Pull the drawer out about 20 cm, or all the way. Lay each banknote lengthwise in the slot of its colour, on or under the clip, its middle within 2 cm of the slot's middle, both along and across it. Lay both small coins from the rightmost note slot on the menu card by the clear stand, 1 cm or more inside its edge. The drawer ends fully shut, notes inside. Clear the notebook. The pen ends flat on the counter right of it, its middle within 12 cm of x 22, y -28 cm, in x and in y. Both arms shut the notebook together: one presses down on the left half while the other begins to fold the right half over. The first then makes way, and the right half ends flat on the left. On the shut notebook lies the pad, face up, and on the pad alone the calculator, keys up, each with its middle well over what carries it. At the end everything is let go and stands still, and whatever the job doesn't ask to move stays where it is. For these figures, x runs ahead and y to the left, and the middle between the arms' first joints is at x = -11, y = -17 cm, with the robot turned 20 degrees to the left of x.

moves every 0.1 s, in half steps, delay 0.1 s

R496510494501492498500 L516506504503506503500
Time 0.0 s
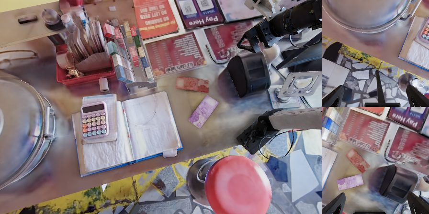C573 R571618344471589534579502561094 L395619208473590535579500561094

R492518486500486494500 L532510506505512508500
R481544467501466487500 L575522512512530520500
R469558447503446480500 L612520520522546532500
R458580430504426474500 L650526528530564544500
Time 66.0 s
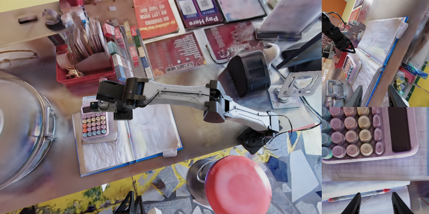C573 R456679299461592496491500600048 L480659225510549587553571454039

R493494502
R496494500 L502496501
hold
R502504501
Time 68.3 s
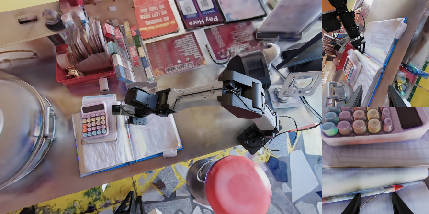C573 R462688297432572492490502599048 L480658225511548587551572454039

R446464511502502535500 L421496534500506511500
R453480510503502527500 L402494543501514515500
R457492505501502515500 L382494555500522522500
R452492503502504511500 L385494558500532523500
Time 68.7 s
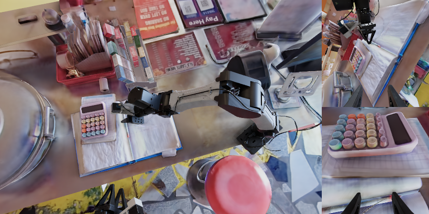C573 R458686297422562492490501600048 L460657232501548588554574459039

R440494500503506510500 L395496560501542524500
R436496494502508507500 L406492565504546523500
R436500488502510505500 L413482565513546522500
R437504484503510503500 L409476563520544525500
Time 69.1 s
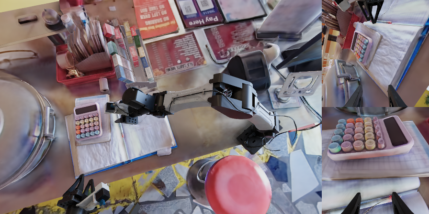C573 R450685297420559492491501600048 L434664239497556583548574452039

R448508484502510501500 L405490551524536526500
R461514491501510496500 L401508541521530528500
R476514501502510494500 L409518531520526525500
R487512506502508494500 L414518529520522525500
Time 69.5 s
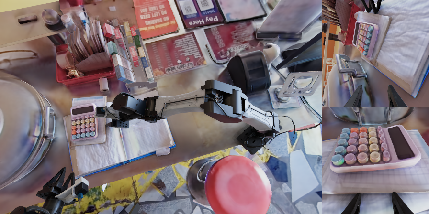C573 R442685293418557493493501600048 L415670243499554584539578451039

R505492510502508494500 L438502527521520523500
R514474514502506494500 L456492526520518521500
R541468527502512488485 L482480523516518515500
R568462539503516480485 L494478521513514511500
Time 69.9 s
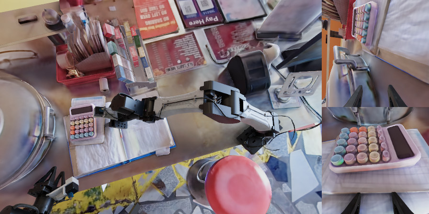C573 R441685293419558494494502600045 L403675244497550587531583453039

R597466555503522469467 L502482518509512505500
R607470567503528465475 L503488514506510502500
R597478570503528471478 L506494511504510501500
R585486563504524478490 L505494510503510499500
